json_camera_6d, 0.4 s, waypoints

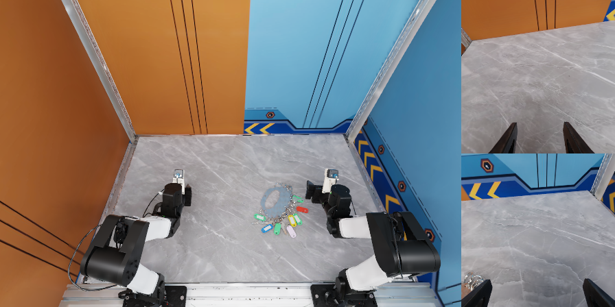R 367 125 948, 6 -46 89, 100 8 -2, 94. L -201 135 949, -3 -38 92, 99 10 7, 48. Camera 896, -1 -65 -76
{"right": {"position": [0.367, 0.125, 0.948], "rotation": [0.058, -0.885, -0.463, 0.997, 0.077, -0.023], "gripper": 0.094}, "left": {"position": [-0.201, 0.135, 0.949], "rotation": [0.116, -0.918, -0.379, 0.993, 0.096, 0.071], "gripper": 0.048}}

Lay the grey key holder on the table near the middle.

{"right": {"position": [0.367, 0.125, 0.948], "rotation": [0.058, -0.885, -0.463, 0.997, 0.077, -0.023], "gripper": 0.094}, "left": {"position": [-0.038, 0.132, 0.940], "rotation": [0.304, -0.952, -0.047, 0.946, 0.307, -0.102], "gripper": 0.048}}
